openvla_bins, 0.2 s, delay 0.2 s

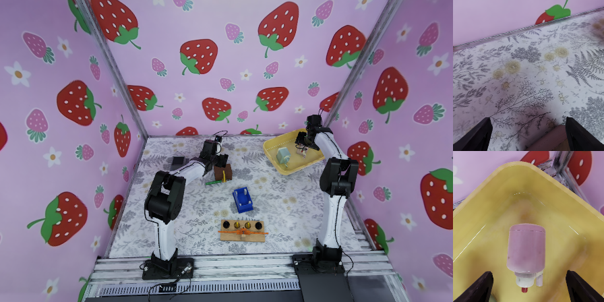R 457 -45 1068, 24 13 96, 90 34 -27, 78. L -42 28 1015, 27 -13 95, 94 27 -23, 78. Camera 911, 0 -64 -77

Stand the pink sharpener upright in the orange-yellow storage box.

128 128 128 128 128 128 221 128 128 128 128 128 128 223
